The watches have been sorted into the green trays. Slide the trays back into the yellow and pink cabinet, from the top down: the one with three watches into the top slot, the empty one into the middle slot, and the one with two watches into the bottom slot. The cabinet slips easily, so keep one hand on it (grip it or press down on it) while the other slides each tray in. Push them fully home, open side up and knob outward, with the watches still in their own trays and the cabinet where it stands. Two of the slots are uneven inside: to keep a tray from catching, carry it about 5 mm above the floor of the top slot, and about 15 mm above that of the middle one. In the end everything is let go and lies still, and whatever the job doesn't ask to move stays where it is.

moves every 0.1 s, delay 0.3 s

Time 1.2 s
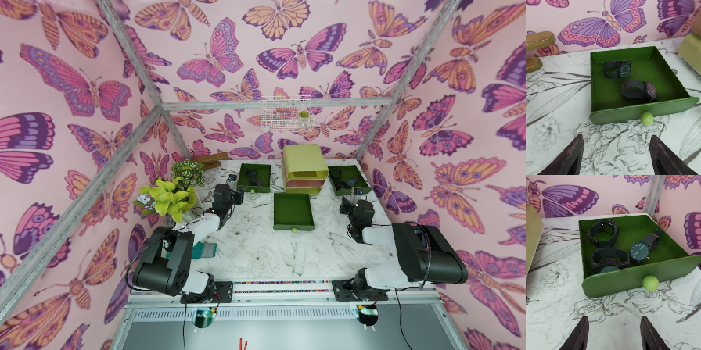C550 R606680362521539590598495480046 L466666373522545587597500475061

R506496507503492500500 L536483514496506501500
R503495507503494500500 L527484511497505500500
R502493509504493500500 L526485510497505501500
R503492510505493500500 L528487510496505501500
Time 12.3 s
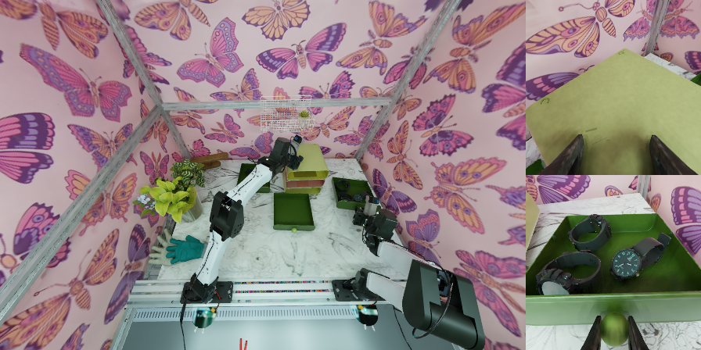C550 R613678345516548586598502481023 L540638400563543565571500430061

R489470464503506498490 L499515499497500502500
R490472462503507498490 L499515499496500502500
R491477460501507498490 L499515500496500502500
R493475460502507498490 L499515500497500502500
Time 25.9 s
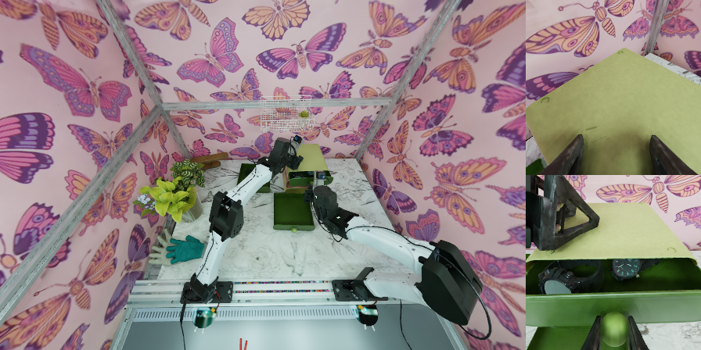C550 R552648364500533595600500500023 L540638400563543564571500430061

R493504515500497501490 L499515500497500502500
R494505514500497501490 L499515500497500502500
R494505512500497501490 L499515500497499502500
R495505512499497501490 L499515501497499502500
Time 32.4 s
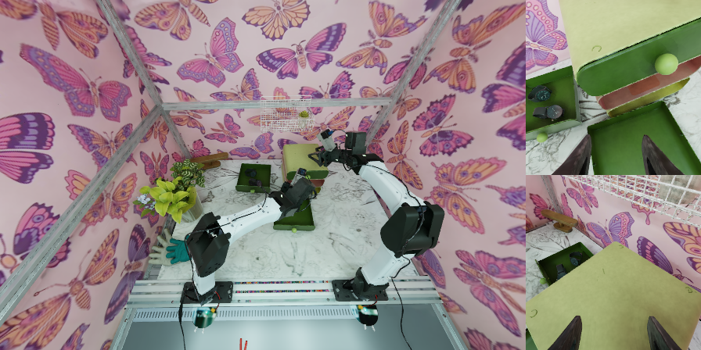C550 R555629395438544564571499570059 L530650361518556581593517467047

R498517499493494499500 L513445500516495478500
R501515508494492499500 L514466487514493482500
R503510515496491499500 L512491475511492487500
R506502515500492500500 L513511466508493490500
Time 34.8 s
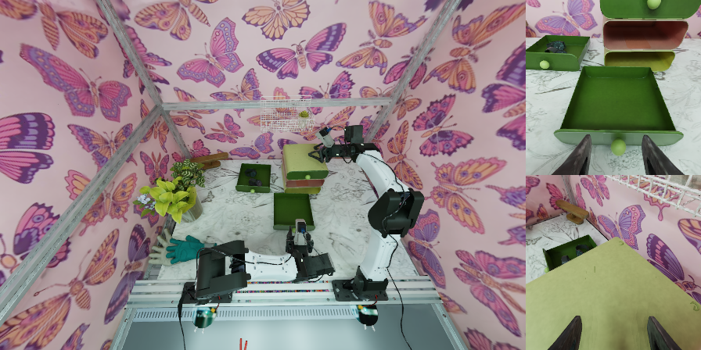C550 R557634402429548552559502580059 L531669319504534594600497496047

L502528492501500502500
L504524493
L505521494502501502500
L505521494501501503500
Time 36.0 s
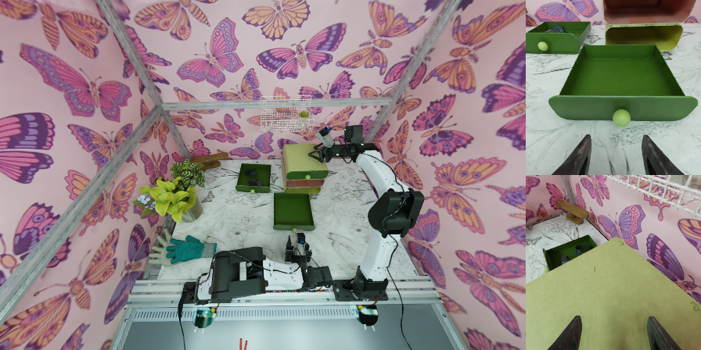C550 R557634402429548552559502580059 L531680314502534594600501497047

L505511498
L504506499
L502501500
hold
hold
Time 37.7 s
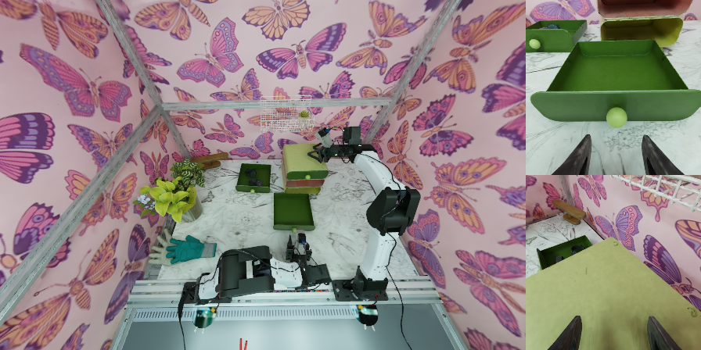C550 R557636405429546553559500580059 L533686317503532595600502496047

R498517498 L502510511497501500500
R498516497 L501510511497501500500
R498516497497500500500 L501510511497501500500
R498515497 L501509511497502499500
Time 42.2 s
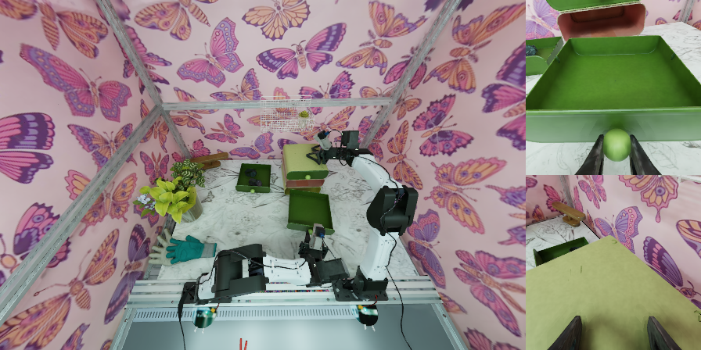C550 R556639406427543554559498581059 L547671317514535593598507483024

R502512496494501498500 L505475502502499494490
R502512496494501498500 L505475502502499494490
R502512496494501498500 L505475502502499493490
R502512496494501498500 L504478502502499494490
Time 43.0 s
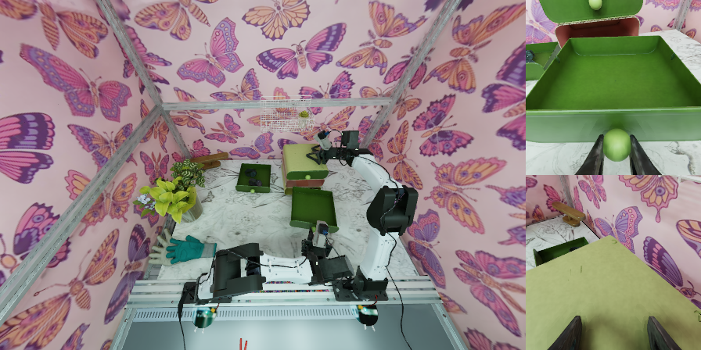C550 R556639406427543554559498581059 L550666317516534593598503482024

R502512496494501498500
R502512496494501498500
R502513496494501498500
R502512496494501498500
R502512496494501498500
R502512496494501498500
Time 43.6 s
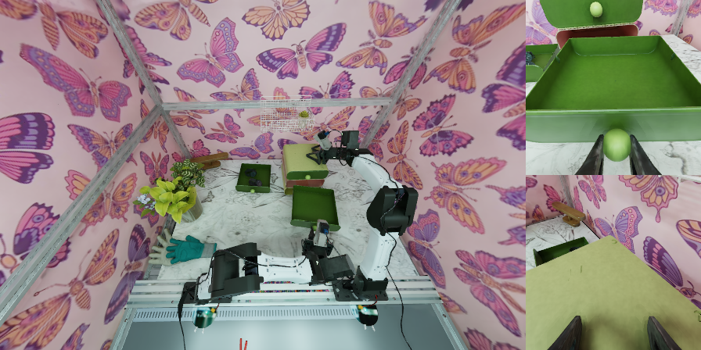C550 R556639406427543554559498581059 L550664317516534593598501482024

R502512496494501498500
R502512496494501498500
R502512496494501498500 L500501503
R502512496494501498500 L501501505500501499490
R502512496494501498500 L499502507
R502512496494501498500 L498502508
R502513496494501498500 L496504507
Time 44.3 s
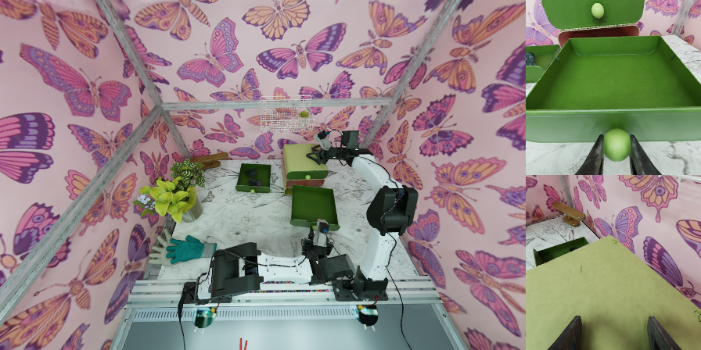C550 R556639406427543554559498581059 L550664318515533593599502483024

R502512496494501498500 L496504507499502501490
R502512496494501498500 L497504507499502501490
R502512496494501498500 L499505508
R502512496494501498500 L499505508499502500490
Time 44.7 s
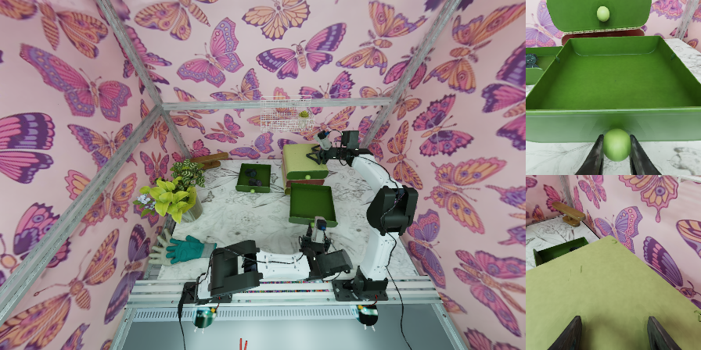C550 R556639406427543554559498581059 L548663321514532594599501485024

R502512496494501498500 L500505508
R502512496494501498500 L496506506498501499490
R502512496494501498500 L493506505
R502512496494501498500 L491508503498500500490
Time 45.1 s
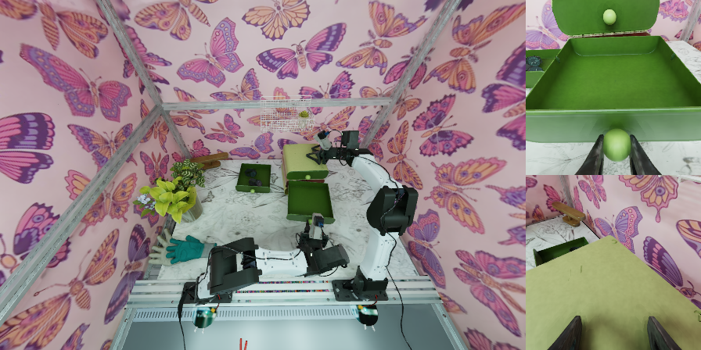C550 R556639406427543554559498581059 L547663325512531594599502487024

R502512496494501498500 L491508502498500501490
R502512496494501498500 L492509503498498501490
R502512496494501498500 L491510504498497501490
R502512496494501498500 L494509507498498501490
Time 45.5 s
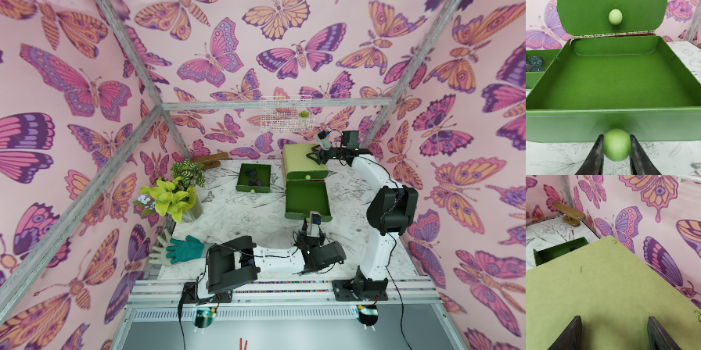C550 R556639406427543554559498581059 L545663326511531594599502488024

R502512496495501498500 L496508510
R502513496494501498500 L497508513
R502513496494501498500 L498507515499497500490
R502512496494501498500 L498507517499497501490
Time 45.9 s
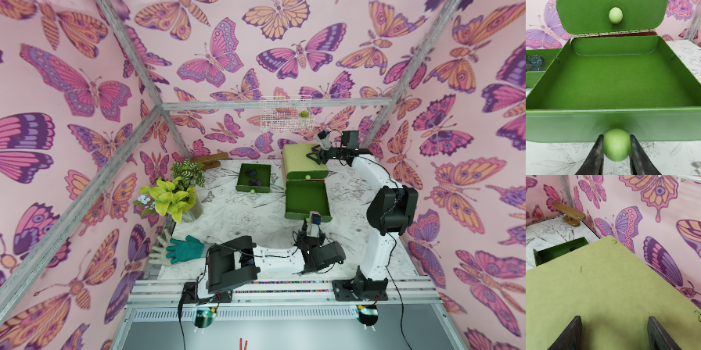C550 R556639406427543554559498581059 L544664326511532594599502487024

R502512496494501498500 L499508517500497502490
R502512496495501498500 L498510516500497503490
R502512496494501498500 L499511515500496504490
R502512496494501498500 L500512515501496503490
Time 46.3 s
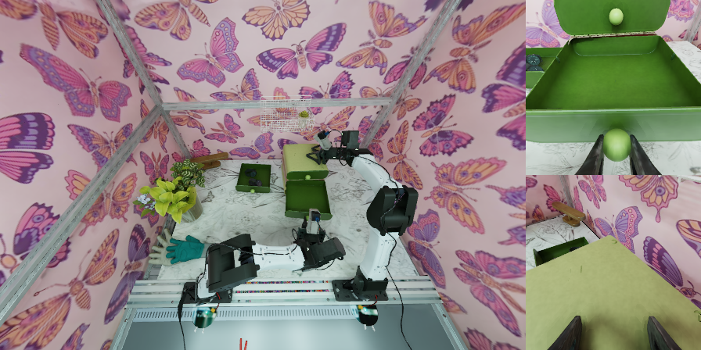C550 R556639406427543554559498581059 L545663329512533594599499488024

R502512496494501498500 L500511514501496503490
R502512496495501498500 L499512511501497503490
R502512496495501498500 L498512509501497503490
R502512496495501498500 L498511508501497503490
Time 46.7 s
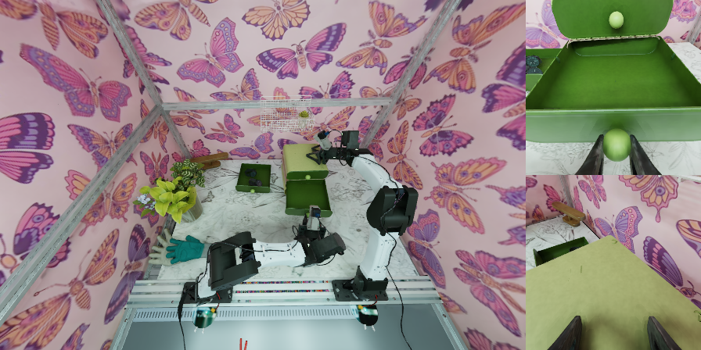C550 R556639406427543554559498581059 L546662332511534594599500489024

R502512496494501498500 L498512507501497503490
R502513496494501498500 L498511507501497502490
R502513496494501498500 L498512507501497503490
R502512496495501498500 L498511506501498503490
R502512496495501498500 L497508504501498503490
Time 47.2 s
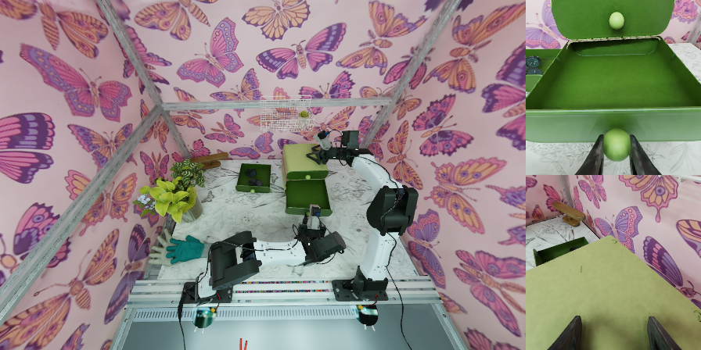C550 R556639406427543554559498581059 L546662332510533594599500489024

R502512496495501498500 L496504502
R502513496494501498500 L496501501
R502513496494501498500 L496501501
R502513496495501498500 L497501501
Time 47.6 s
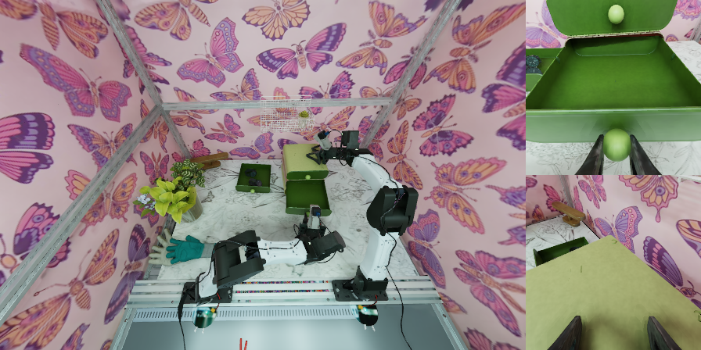C550 R556639406427543554559498581059 L546665334509533594599501490024

R502512496494501498500 L497501501
R502512496494501498500 L497501501
R502512496495501498500 L497500500
R502512496495501498500 L497501500
R502512496495501498500 L497501500
R502512496495501498500 L497501501
R502513496495501498500 L497501501
R502512496495501498500 L497501500
R502512496495501499500 L498501503
R502513497495501499500 L499501505500498502490
R502513497495501498500 L501501508500497503490
R502513497495500498500 L502500511499495503490
R502512497495500498500 L504499515499494502490
R502512497495500498500 L505497517499494502490
R501512497495500498500 L510496521499495502490
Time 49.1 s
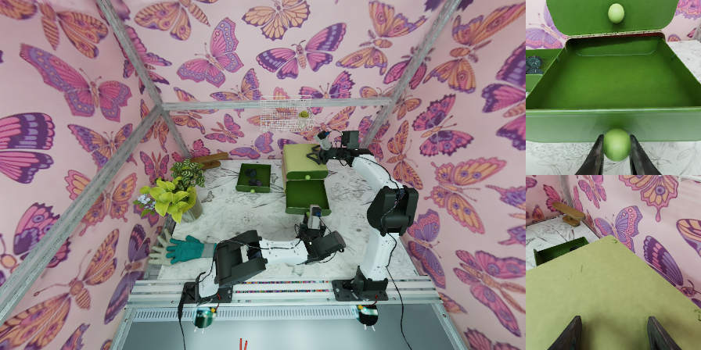C550 R556639406427543554559499581059 L547666335507533594600503492024

R501512497495500498500 L515495525499497501490
R501512497495500498500 L514494531
R502512498495500498500 L513493534498503500490
R502512498496500498500 L510494537498505500490
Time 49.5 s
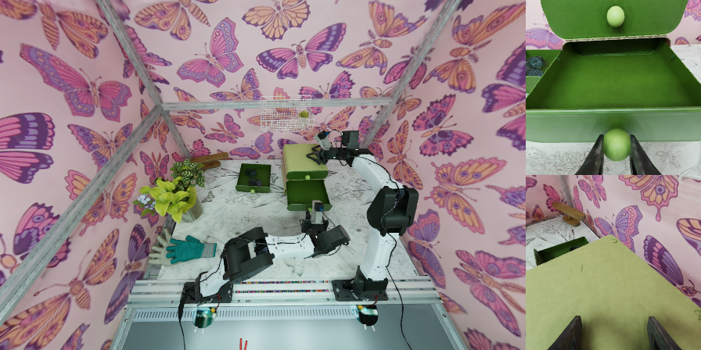C550 R556639406427543554559499581059 L550666341501532595600503498024

R501512498496500498500 L509495542498506500490
R501512498496500499500 L509497545498506499490
R501512498496500499500 L509499544498506499490
R501512498496500499500 L510498531498506499490
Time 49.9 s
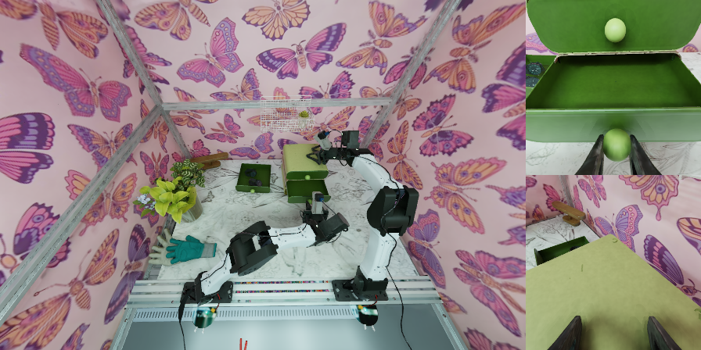C550 R556639406428543554559499581059 L551665351497531595600503502024

R500512498496500499500 L509499526498505499490
R501512498496500498500 L509500523498505499490
R501512498496500498500 L509499519498505499490
R501512498496500499500 L508500519498505498490
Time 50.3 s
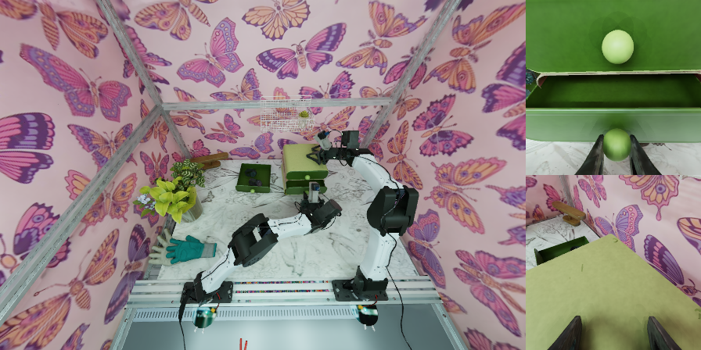C550 R556639406427543553559499581059 L550666363497532595600503502024

R501512498496500499500 L508501518499504498490
R502512498496500498500 L508500515499504498490
R501512498496500498500 L508501515499504498490
R501512498496500499500 L507500513499504498490
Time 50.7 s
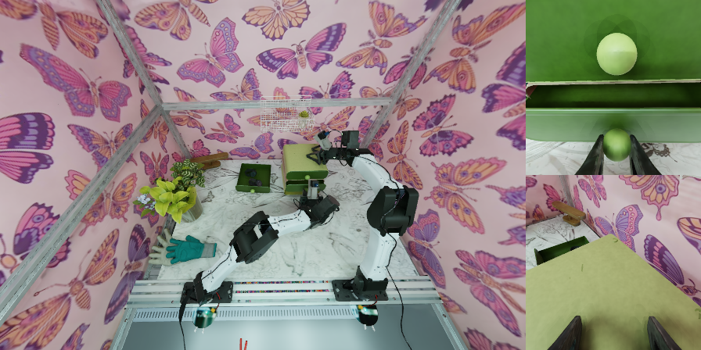C550 R556639406428543553559499581059 L550667368496532595600504503024

R501512498496500499500 L508498512499504498490
R501512498496500498500 L507498513498504498490
R501512498496500498500 L507499514498504498490
R501512498496500499500 L506499512498505499490
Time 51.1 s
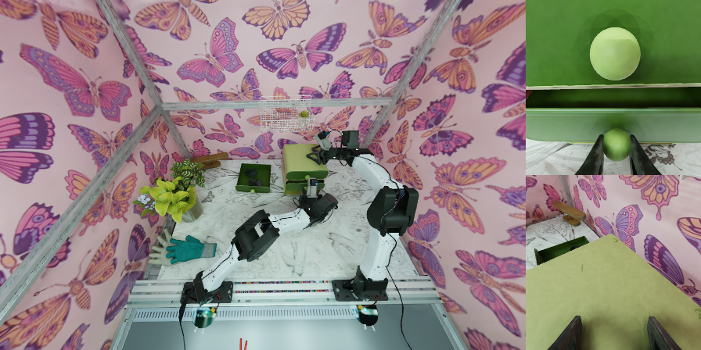C550 R556639406428543553559499581059 L550668371496532595600504503024

R502512498496500499500 L505499511498504499490
R501512498496500498500 L505498511499503499490
R501512498496500498500 L505498511499503499490
R500512498496500499500 L505498509499504499490
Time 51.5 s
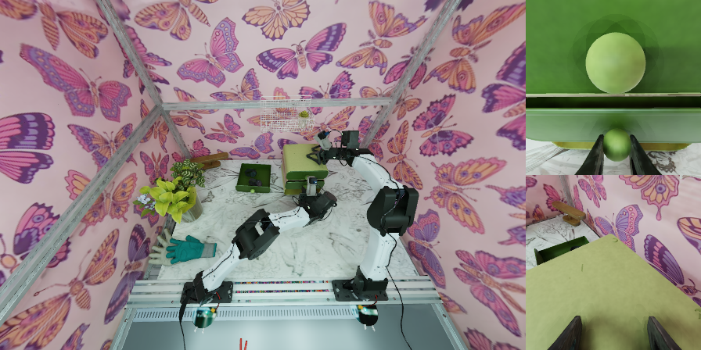C550 R556639406428543553559499581059 L550668373496532595600503503024

R501512498496500499500 L505498507498504499490
R501512498496500499500 L505498507498504499490
R501512498496500498500 L505498507498504499490
R501512498496500498500 L505498506498504499490
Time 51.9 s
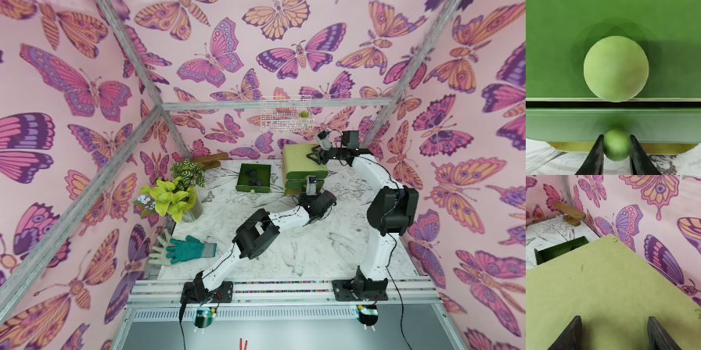C550 R556639406428543553559499581059 L550668374496532595600503504024

R501512498496500499500 L505498505499504499490
R502512498496500499500 L506498502499503499490
R501512498496500499500 L506499501
R501512498496500498500 L506498501
R500512498496500499500 L506499501
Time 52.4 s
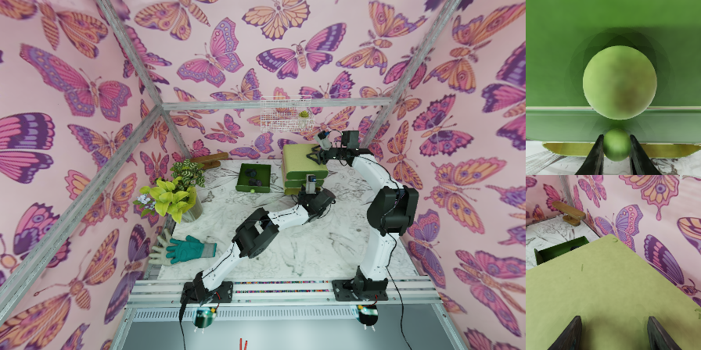C550 R556639406428543553559499581059 L550668376496533594600503503024

R501512498496500499500 L506499500
R501512498496500499500 L505499500
R501512498496500499500 L505499500
R501512498496500499500 L505499500
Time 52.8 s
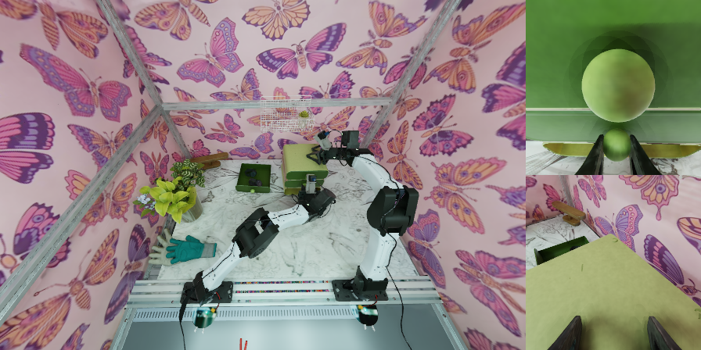C550 R556639406428543553559499581059 L550668376496533594600503503024

R501512498496500499500 L505499500
R501512498496500499500 L505499500
R500512498496500499500 L505499500
R500512498496500499500 L505499500
R501512498496500499500 L504499500
R501512498496500499500 L504499500
R501512498496500499500 L503499500
R500512497496500499500 L503499499
R500512497496500499500 L503499499
R500512497495500499500 L503499499
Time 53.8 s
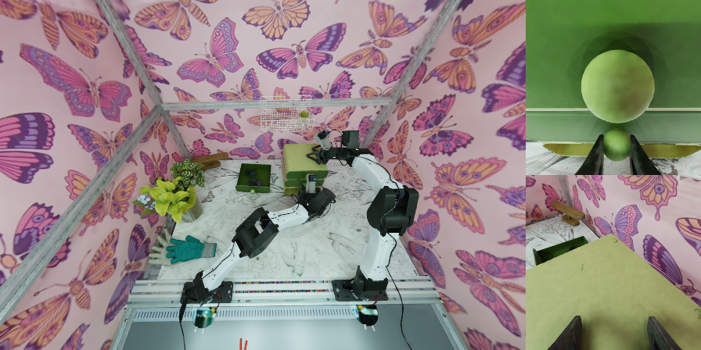C550 R556639406428543554559499580059 L550668376497533594600503502024

R501512497495500499500 L503499499
R501512497495500499500 L503499499
R501512497495499499500 L503500499
R500512497495499499500 L503499499
R500512497495499499500 L502499499
R499512497495499499500 L502499499
R500512497496499499500 L502499499
R500512497496499499500 L502499499500500499524
R500512497496499499500 L502499499500500499524
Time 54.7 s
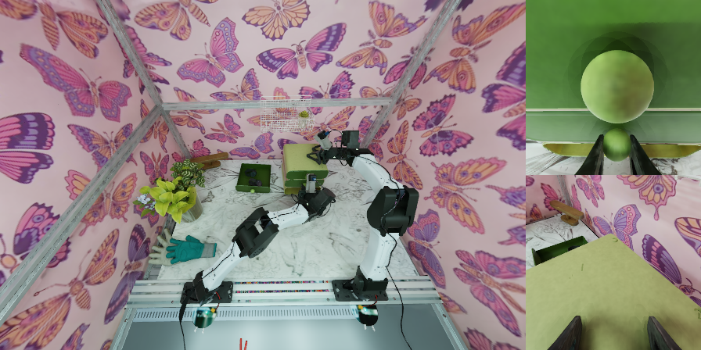C550 R556639406428544554560499580059 L550668376497533594600504502024

R500512497496499499500 L502500499500500499521
R500512497495499499500 L494502499500498502500
R500512497495499499500 L493503499500497502500
R499512497496499499500 L494503499500497502500
R500512497496499499500 L495501489501497501500
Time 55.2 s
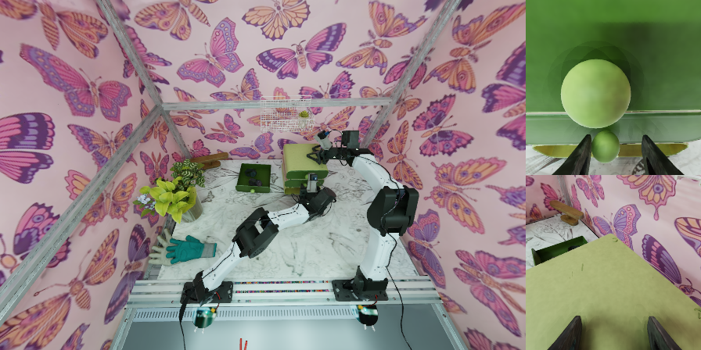C550 R557639406428544554560499580059 L552667377501533594600500499046

R500512497496499499500 L496498479502497499500
R500512497496499499500 L492497470503500498500
R500512497496499499500 L487494463503504497500
R500512497496499499500 L478486466504507496500
R500512497496499499500 L473477476505508493500
R499512497496499499500 L475475486504507494500
R500512497496499499500 L473482493503507496500
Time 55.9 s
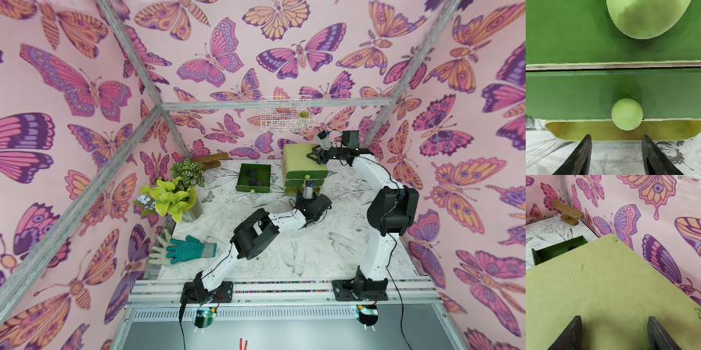C550 R557639406428544554560499580059 L547674371500534594600502499046

R500512497496499499500 L468491498502506498500
R500512497496499499500 L463499498501506500500
R500512497496499499500 L462500498501507501500
R500512497496499499500 L464497498501507500500
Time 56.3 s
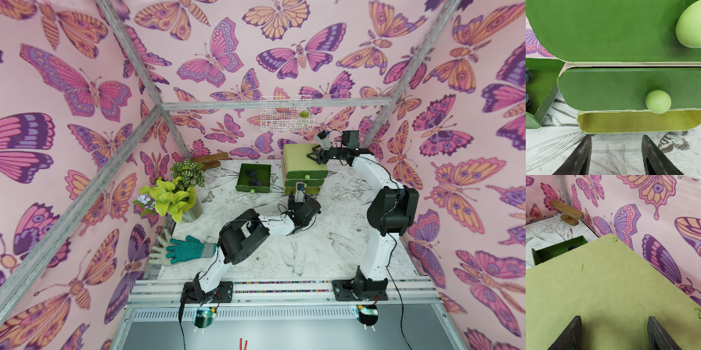C550 R557639406428544554560499580059 L537671367506530595600497495046

R500512497496499499500 L465495498501507500500
R500512497496499499500 L480491496501507499500
R500512497496499499500 L480493496501507500500
R500512497496499499500 L476496496501507500500
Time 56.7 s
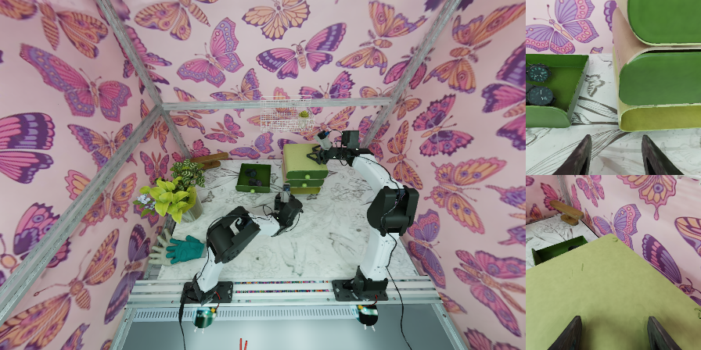C550 R557639406428544554560499580059 L522675369507531595600498493046

R500512497496499499500 L467501496501507501500
R499512497496499499500 L461502498501506501500
R499512497496499499500 L462501498501506501500
R500512497496499499500 L466499497501507500500
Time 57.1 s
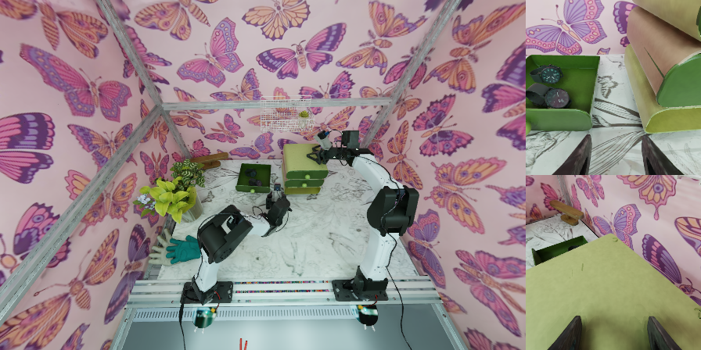C550 R557639406428544554560499580059 L512676371509531595600498491046

R500512497496499499500 L481495495501507500500
R500512497496499499500 L482497495501507500500
R500512497496499499500 L481499494501506501500
R500512497496499499500 L478503493500505501500
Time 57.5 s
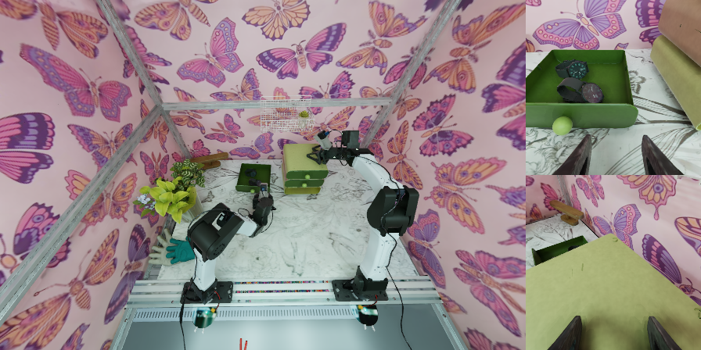C550 R557639406428544554560499580059 L496680373508532595600499492046

R500512497496499499500 L479502494499504502500
R500512497496499499500 L485499494499504501500
R500512497496499499500 L491499492499504501500
R500512497496499499500 L494499491499503501500
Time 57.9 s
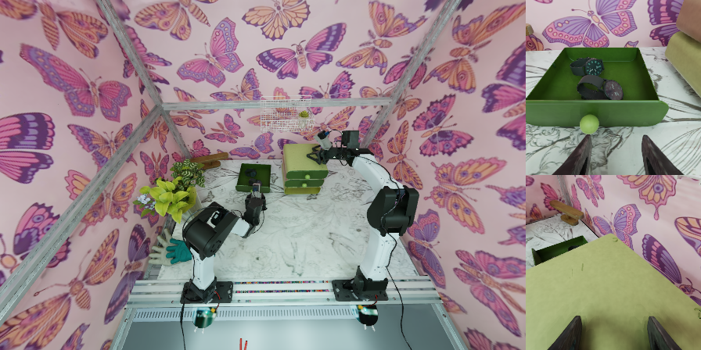C550 R557639406428544554560499580059 L487682374508532594600499491046

R500512497496499499500 L496500491498502501500
R500512497496499499500 L496501491498502501500
R500512497496499499500 L495501491498502502500
R500512497496499499500 L494502491498502502500
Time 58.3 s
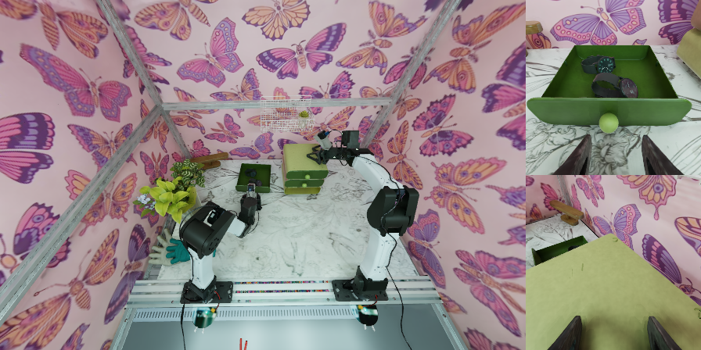C550 R557639406428544554560499580059 L482683374508532594600499492046

R500512497496499499500 L495501491
R499512497496499499500 L498500492498502501500
R500512497496499499500 L501499491
R500512497496499499500 L503498491499503501500
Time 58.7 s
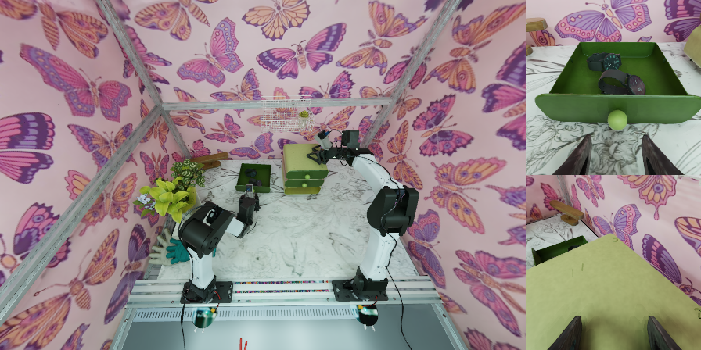C550 R557639406428544554560499580059 L479684374506533594600500494046

R500512497496499499500 L503499491499503501500
R500512497496499499500 L503499491499503501500
R500512497496499499500 L503499491499503501500
R500512497496499499500 L503498493
R500512497496499499500 L503498496
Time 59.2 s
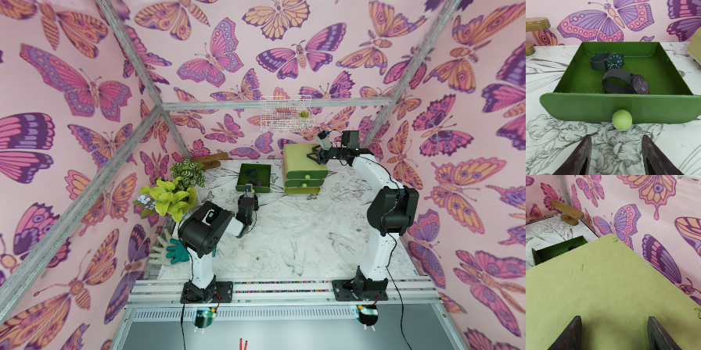C550 R557639406428544554560499580059 L478684374506534594600500494046

R500512497496499499500 L502501497
R500512497496499499500 L501504497
R499512497496499499500 L501505498
R499512497496499499500 L501504499
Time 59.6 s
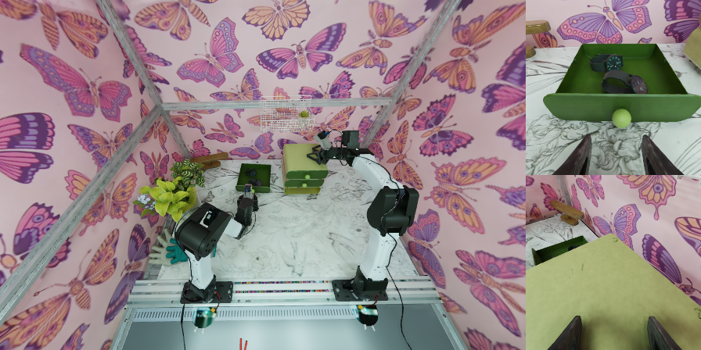C550 R557639406428544554560499580059 L478683373507533594600500493046

R500512497496499499500 L501502499
R500512497496499499500
R500512497496499499500
R500512497496499499500
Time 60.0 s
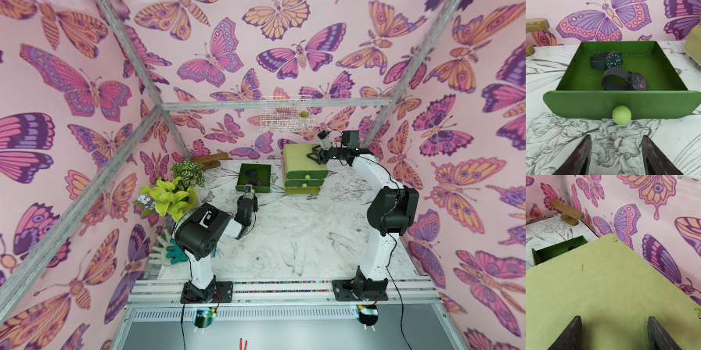C550 R557639406428544554560499580059 L478683372507534594600501492046

R500512497496499499500
R500512497496499499500
R500512497496499499500 L501503505
R500512497496499499500 L502506509
R500512497496499499500 L505510515
R500512497496499499500 L506513520
R500512497496499499500 L505511518
R500512497496499499500 L503508517
R500512497496499499500 L501505517
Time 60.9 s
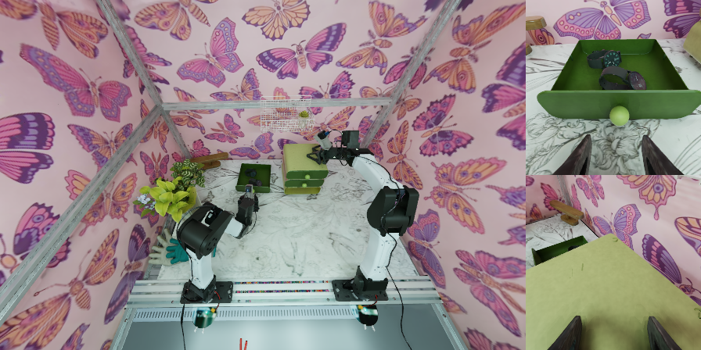C550 R557639406428544554560499580059 L479685374507535593600501492046

R500512497496499499500 L501505517
R499512497496499499500 L499506516
R499512497496499499500 L498505513
R500512497496499499500 L498504514
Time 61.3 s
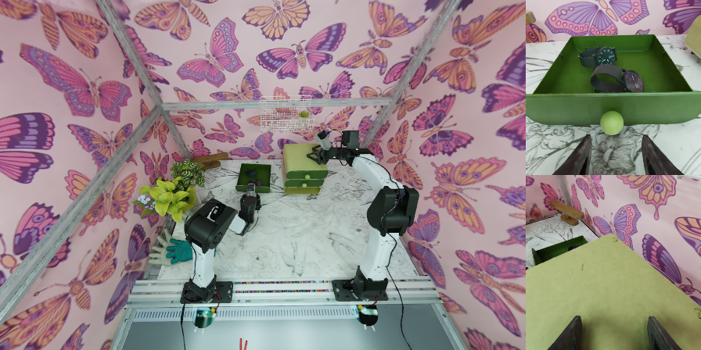C550 R557639406428544554560499580059 L482688377508536593600501491046

R500512497496499499500 L498503514
R500512497496499499500 L498503516
R500512497496499499500 L497504513
R500512497496499499500 L497504510
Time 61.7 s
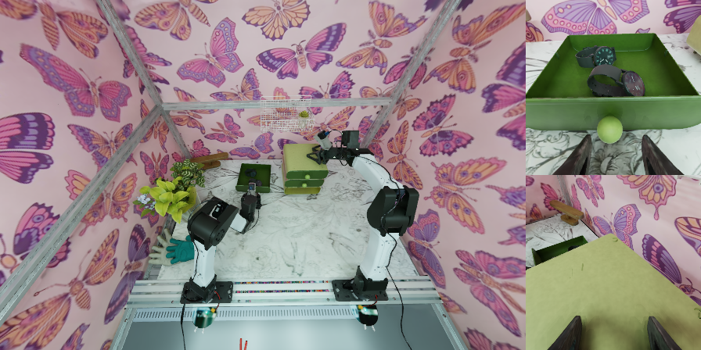C550 R557639406428544554560499580059 L482689379508536593600501490046

R500512497496499499500 L497504507
R500512497496499499500 L497503507
R500512497496499499500 L497503507
R500512497496499499500 L497503507
